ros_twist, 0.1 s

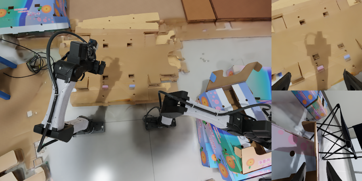R -173 -648 335, -35 -87 -34, -57 -9 81, 34. L 278 121 333, 58 -25 -78, -39 -92 1, 90. Camera -151 -29 1017, 36 -6 -93, -8 -100 3

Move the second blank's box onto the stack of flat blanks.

right_twist: {linear: {x: 0.000, y: 0.001, z: -0.008}, angular: {x: 0.00, y: 0.00, z: 0.00}}
right_gripper: {position: 0.035}
left_twist: {linear: {x: 0.000, y: 0.000, z: 0.000}, angular: {x: 0.00, y: 0.00, z: 0.00}}
left_gripper: {position: 0.092}
